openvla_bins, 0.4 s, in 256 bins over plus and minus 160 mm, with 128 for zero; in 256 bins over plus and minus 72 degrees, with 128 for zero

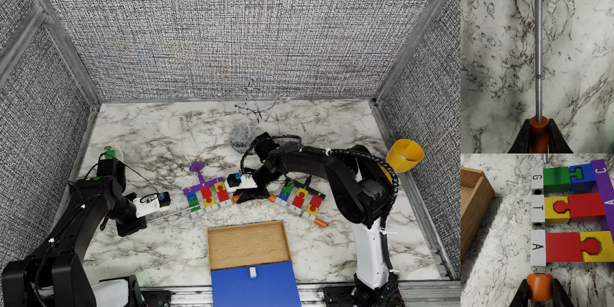R 27 140 900, -66 61 44, -35 -77 54, 23. L -252 198 805, 18 49 85, 37 77 -52, 17. Camera 844, 0 -57 -82

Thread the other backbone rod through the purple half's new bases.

128 128 128 128 128 128 0 89 149 136 131 127 120 0
